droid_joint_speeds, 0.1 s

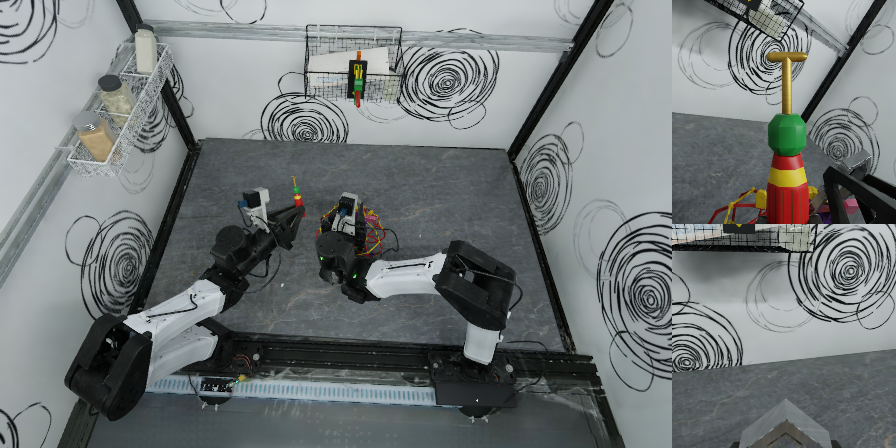R joints 66 105 56 44 79 5, 311 -3 239, 98 -20 0, -20 -98 0, 36. L joints -26 55 16 42 13 -30, 280 127 257, 79 -61 6, -56 -67 49, 17. Camera -197 24 930, 55 1 -84, 4 -100 1

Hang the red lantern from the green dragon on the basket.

[0.01, -0.10, 0.11, -0.33, 0.01, -0.08, 1.00, 0.00, 0.00, 0.00, 0.00, 0.00, 0.00, 1.00]
